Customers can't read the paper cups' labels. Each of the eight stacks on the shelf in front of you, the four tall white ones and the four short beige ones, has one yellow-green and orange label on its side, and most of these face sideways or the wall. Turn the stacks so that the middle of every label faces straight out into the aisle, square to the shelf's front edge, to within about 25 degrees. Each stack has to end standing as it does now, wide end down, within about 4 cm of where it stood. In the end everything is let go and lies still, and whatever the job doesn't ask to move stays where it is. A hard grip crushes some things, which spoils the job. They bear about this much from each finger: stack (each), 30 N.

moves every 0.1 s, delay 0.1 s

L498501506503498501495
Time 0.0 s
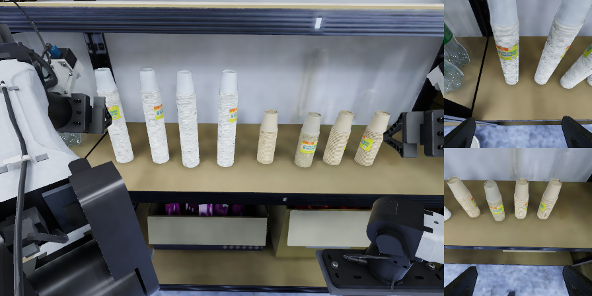C533 R584559341498553585600498503092 L428559362504557582600501494092

L496502512506496501495
L499503521510495501494
L503504527512494500494
L510505530512495497494
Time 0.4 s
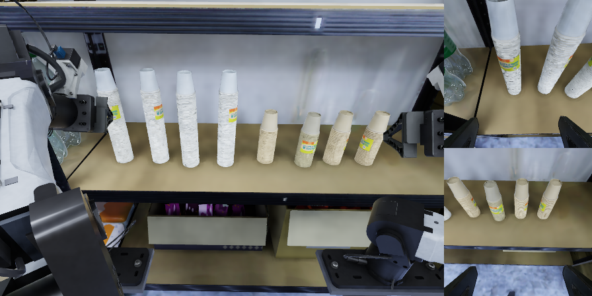C533 R584559341498553585600498503092 L429559370503546589599507493083

L513505531511494495495
L507504520507492496500
L508504519506492496500
L510501521508493497500
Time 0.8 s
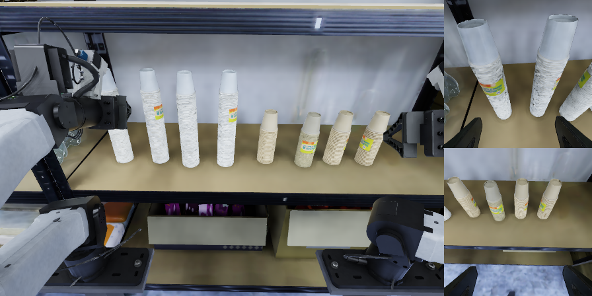C533 R584559341498553585600498503092 L436559379506533594600505492078

L511501520507494497500
L509508514502495498500
L507510509500496499500
L508510507500498499500
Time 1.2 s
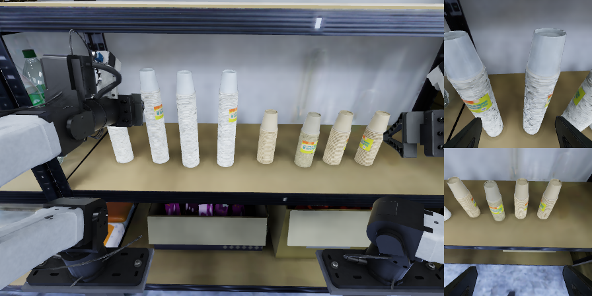C533 R584559341498553585600498503092 L442559385507527596600504492078

L507507506
L506506505500499500500
L505505504
L505504504500500500500
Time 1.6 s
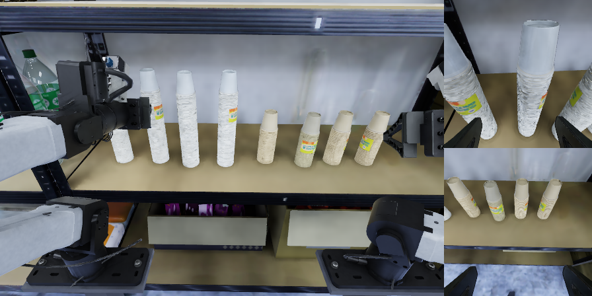C533 R584559341498553585600498503092 L445562386508527596600504491078

L506504504
L506504504500500500500
L505504503
L502502502
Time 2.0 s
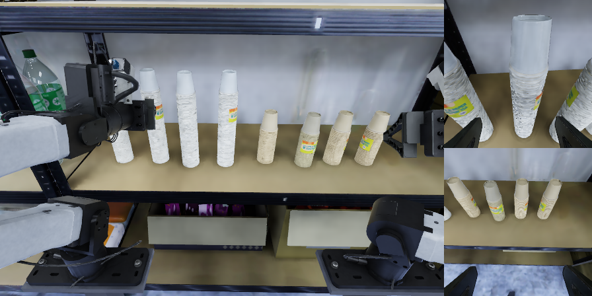C533 R584559341498553585600498503092 L447563387509528596599504490078

hold
hold
hold
L501491507507499499500
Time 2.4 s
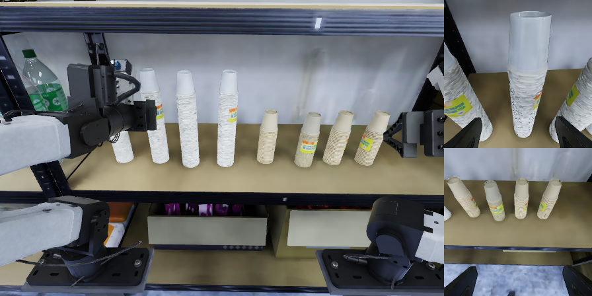C533 R584559341498553585600498503092 L447563388508528596599504490078

L503484513512498498500
L504484520513496498500
L504489524513494497500
L504504527504495499495
